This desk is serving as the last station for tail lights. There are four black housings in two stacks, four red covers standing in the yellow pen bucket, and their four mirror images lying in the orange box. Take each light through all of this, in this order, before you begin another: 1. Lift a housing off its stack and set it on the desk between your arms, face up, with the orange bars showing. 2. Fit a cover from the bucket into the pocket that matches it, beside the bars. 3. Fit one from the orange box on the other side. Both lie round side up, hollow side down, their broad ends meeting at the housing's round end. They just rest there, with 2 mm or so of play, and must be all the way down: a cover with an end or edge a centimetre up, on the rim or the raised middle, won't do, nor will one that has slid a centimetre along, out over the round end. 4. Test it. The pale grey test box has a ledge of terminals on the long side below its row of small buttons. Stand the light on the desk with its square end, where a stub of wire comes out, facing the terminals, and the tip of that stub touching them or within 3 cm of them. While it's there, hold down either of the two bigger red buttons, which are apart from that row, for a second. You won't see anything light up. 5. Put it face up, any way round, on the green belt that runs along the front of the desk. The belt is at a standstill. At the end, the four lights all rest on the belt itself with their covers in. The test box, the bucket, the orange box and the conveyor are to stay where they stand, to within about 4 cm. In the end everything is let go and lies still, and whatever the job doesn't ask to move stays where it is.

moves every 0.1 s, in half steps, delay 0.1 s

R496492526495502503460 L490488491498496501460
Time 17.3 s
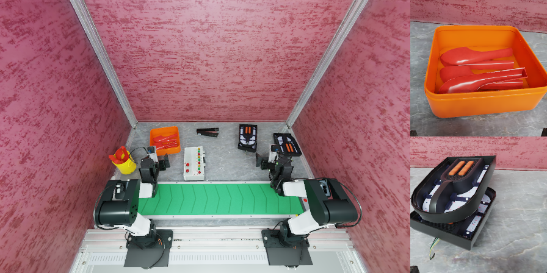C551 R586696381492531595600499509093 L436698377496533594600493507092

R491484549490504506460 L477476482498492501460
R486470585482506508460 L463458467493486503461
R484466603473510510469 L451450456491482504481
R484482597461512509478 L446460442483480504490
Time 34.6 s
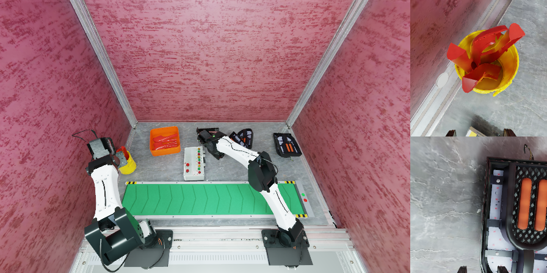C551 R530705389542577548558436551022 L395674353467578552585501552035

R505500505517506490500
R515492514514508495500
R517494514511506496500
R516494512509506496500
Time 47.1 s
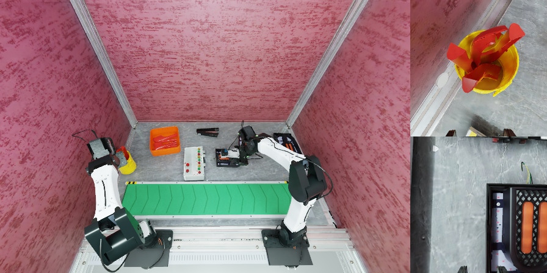C551 R535700367457590508494488599021 L395674353467578552585501552035

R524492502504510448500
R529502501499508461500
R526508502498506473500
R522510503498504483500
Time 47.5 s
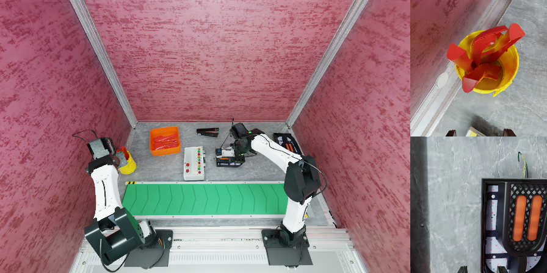C551 R536697367476596511494487599021 L395674353467578552585501552035

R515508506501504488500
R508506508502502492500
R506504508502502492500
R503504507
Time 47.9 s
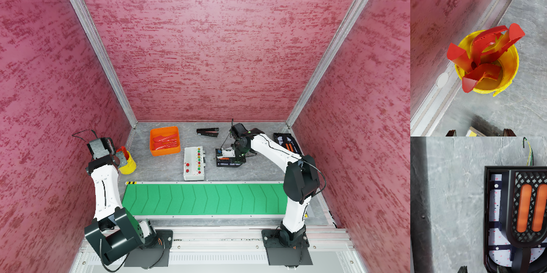C551 R538698367480597511495488599021 L395674353467578552585501552035

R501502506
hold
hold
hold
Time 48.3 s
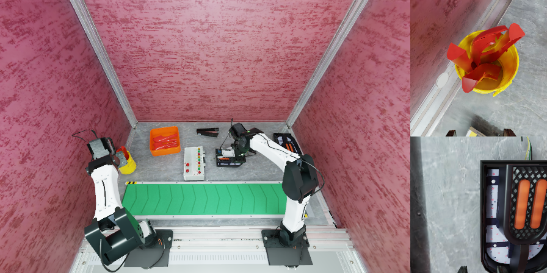C551 R538698368482598512495487599021 L395674353467578552585501552035

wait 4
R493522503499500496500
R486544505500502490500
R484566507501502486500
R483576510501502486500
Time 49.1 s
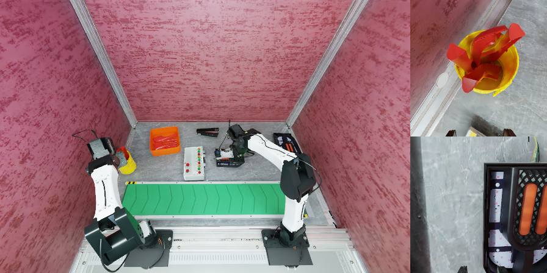C551 R536703367486599510494489599021 L395674353467578552585501552035

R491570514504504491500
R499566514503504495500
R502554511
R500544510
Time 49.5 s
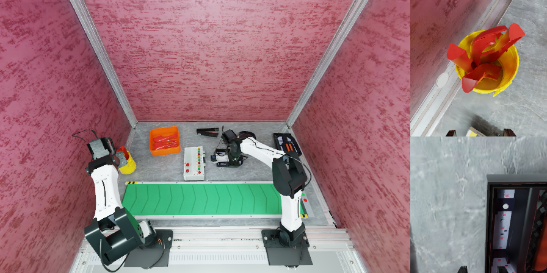C551 R534712368490599510494489599021 L395674353467578552585501552035

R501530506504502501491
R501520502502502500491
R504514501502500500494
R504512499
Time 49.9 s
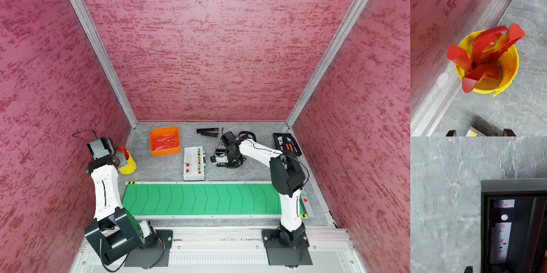C551 R534715370489599511495488599013 L395674353467578552585501552035

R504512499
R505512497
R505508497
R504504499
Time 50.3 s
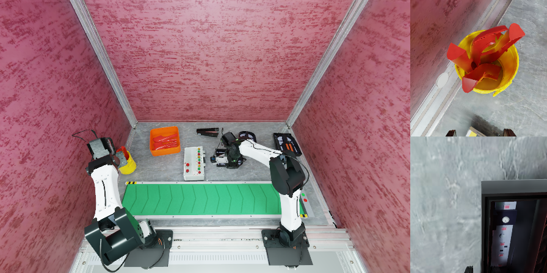C551 R534716369489599512495488599013 L395674353467578552585501552035

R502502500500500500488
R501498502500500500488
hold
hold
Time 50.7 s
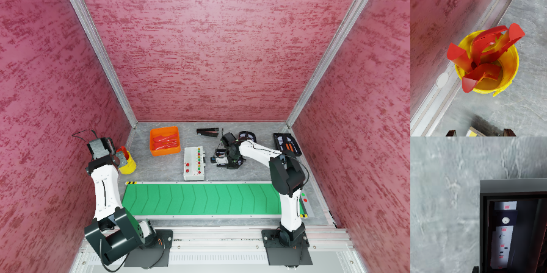C551 R534717369490599512495488599003 L395674353467578552585501552035

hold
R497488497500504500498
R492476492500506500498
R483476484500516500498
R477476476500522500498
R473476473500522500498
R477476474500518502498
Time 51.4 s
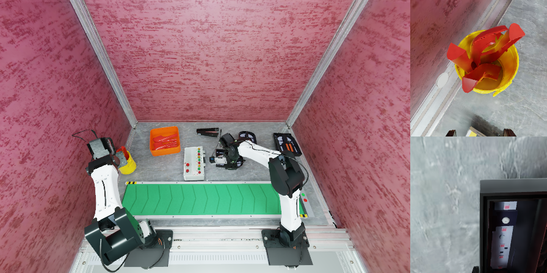C551 R533717368492599513502487599003 L395674353467578552585501552035

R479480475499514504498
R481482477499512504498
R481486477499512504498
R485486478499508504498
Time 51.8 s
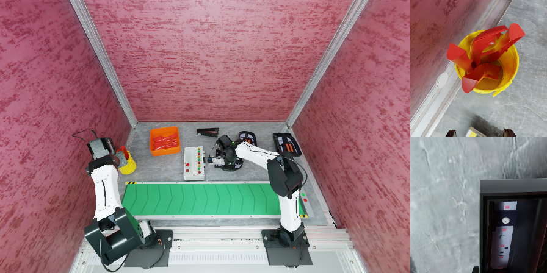C551 R531717366493599513510487599003 L395674353467578552585501552035

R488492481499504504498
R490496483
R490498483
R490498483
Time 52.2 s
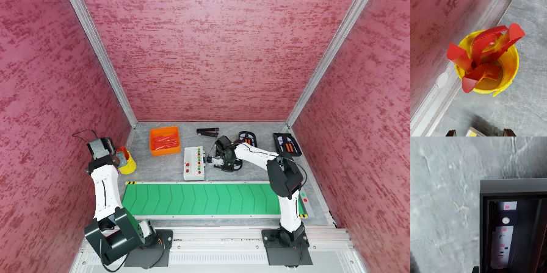C551 R530717366494599514513487598003 L395674353467578552585501552035

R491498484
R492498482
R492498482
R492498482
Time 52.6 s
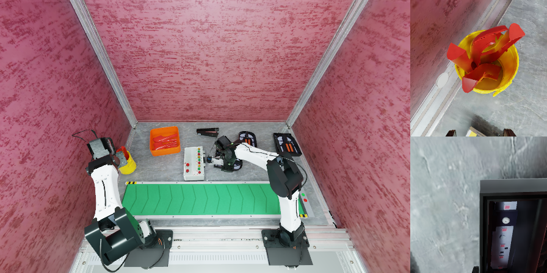C551 R530717366493599514513487598003 L395674353467578552585501552035

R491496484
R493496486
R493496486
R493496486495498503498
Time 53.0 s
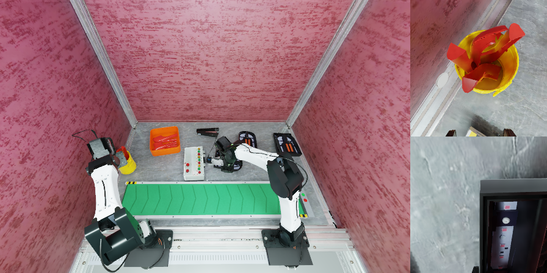C551 R530717365494599515513486598003 L395674353467578552585501552035

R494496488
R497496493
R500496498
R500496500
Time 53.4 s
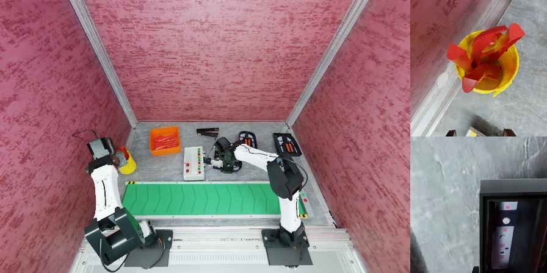C551 R529717364493599513512488599004 L395674353467578552585501552035

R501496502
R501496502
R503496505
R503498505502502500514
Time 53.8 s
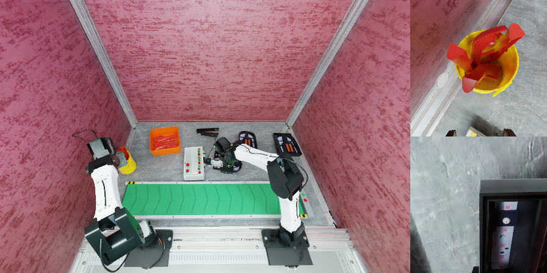C551 R529717363492599512511489599003 L395674353467578552585501552035

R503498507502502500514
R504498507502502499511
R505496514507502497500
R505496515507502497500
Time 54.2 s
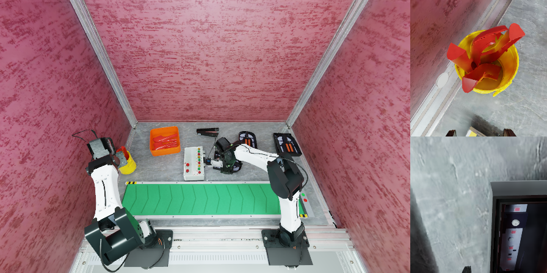C551 R528717362491599510512491599016 L395674353467578552585501552035

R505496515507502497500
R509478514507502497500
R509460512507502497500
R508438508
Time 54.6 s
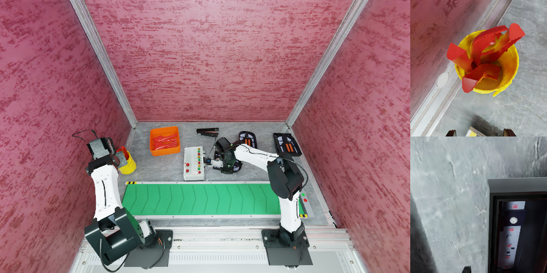C551 R529716362492599511512490599016 L395674353467578552585501552035

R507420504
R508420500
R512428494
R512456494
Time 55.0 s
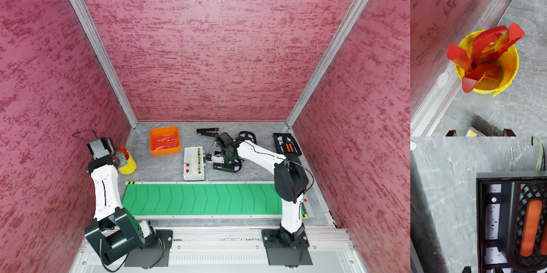C551 R529705363491599514512487598016 L395674353467578552585501552035

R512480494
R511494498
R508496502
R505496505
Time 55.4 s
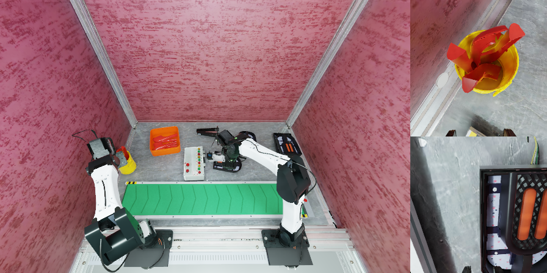C551 R530702362491599513512489599016 L395674353467578552585501552035

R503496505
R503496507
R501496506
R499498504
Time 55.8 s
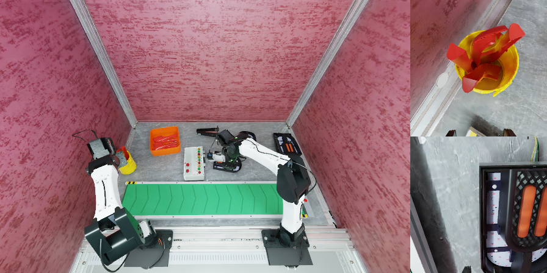C551 R530701362492599513513488598016 L395674353467578552585501552035

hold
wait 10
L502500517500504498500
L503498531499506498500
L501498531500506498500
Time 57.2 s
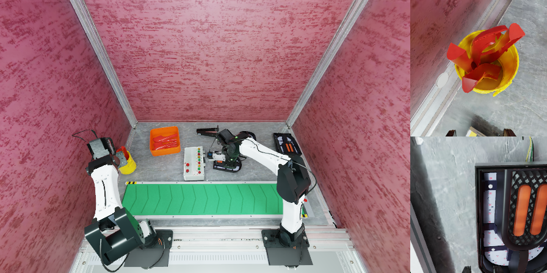C551 R530701362492599513513488598016 L395675353467579552585501552035

L502494525
L503490513
L502488511
L502490511
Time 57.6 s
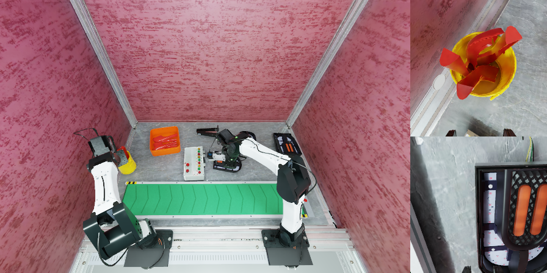C551 R530701362492599513513488598016 L395675355469580552586501551035

L502490511
L502490511
L500492508
L499496506
hold
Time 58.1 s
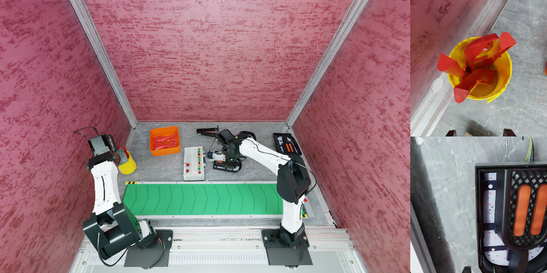C551 R530701362492599513513488598016 L396674356469579553586500550035

hold
hold
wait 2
L493506496498508500505
L485512494496518499505
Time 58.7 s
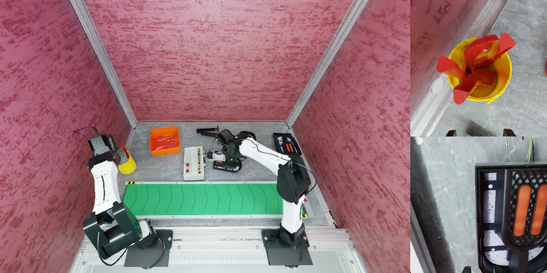C551 R530701362492599513513488598016 L396674357469579553587500550036

L479520495497532497500
L471526493497540497500
L474530496502548499500
L480528499506554499500
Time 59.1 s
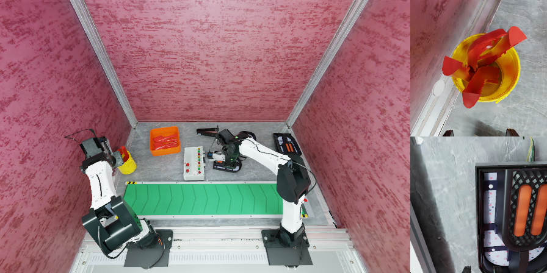C551 R530701362492599513513488598016 L391678355477581555592499540039

L485524501510552500500
L491524502512548501500
L501514502512536503500
L510508502508524502500
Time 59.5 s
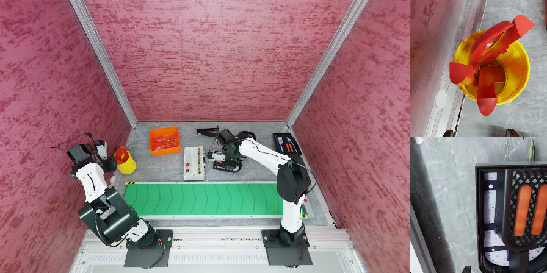C551 R530701362492599513513488598016 L386682355489579561598497521039

L514506501504514499500
L513510497500508498500
L512512494501506496500
L510514492
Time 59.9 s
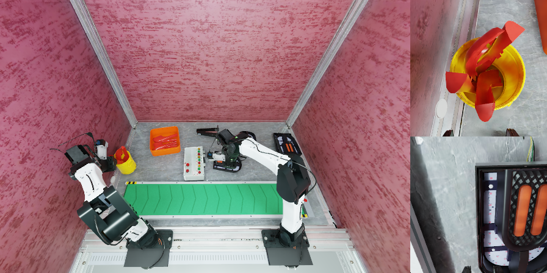C551 R530701362492599513513488598016 L386681356492576564599498514039

L510514492
L506512491
L503504495
hold
